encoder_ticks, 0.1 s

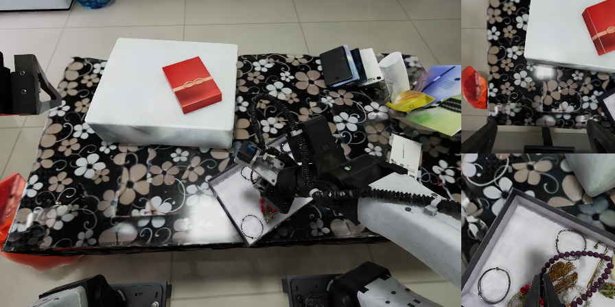R joints 22 70 34 -28 -20 -32, 223 -78 72, 26 47 -84, 86 -52 -3, 4. L joints 14 77 98 -84 6 10, 273 280 313, 45 1 -89, 4 -100 1, 94. Camera 52 0 566, 46 -3 -89, -4 -100 2
2301,2840,2429,1734,1824,1689,4,2204,2924,3160,1090,2113,2164,94

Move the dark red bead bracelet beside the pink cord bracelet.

2258,2806,2418,1762,1894,1809,0,2204,2924,3160,1090,2113,2164,94
